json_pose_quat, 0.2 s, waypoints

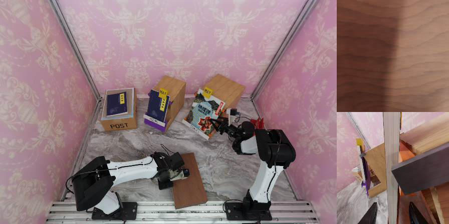R 437 -196 142, 67 74 -1, 67 -61 -42, 41. L 123 67 35, 2 -14 -99, -98 -18 0, 12. Camera -122 61 885, 63 0 -77, 0 -100 0
{"right": {"position": [0.437, -0.196, 0.142], "rotation": [0.419, -0.695, -0.142, -0.567], "gripper": 0.041}, "left": {"position": [0.123, 0.067, 0.035], "rotation": [0.045, 0.765, -0.640, 0.051], "gripper": 0.012}}

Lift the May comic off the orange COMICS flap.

{"right": {"position": [0.436, -0.193, 0.137], "rotation": [0.417, -0.699, -0.143, -0.563]}, "left": {"position": [0.123, 0.068, 0.030], "rotation": [0.045, 0.768, -0.637, 0.057], "gripper": 0.000}}
